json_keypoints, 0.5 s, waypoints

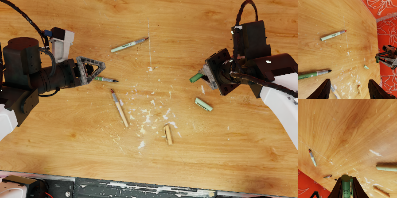R 367 -135 87, 19 42 -89, -74 -53 -41, 16. L 346 160 119, 46 -69 -55, -6 -65 76, 63. Camera 157 -4 754, 18 2 -98, 9 -100 0
{"right": {"points": [344.4, -185.4, 193.6, 380.7, -125.1, 94.7, 354.0, -144.4, 79.7]}, "left": {"points": [290.8, 242.8, 185.8, 344.1, 133.1, 150.9, 348.8, 186.4, 88.0]}}

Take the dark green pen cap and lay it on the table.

{"right": {"points": [357.2, -160.1, 189.4, 388.4, -50.9, 149.3, 383.3, -58.1, 131.1]}, "left": {"points": [319.4, 201.7, 182.6, 344.6, 78.1, 195.5, 346.6, 97.5, 115.6]}}
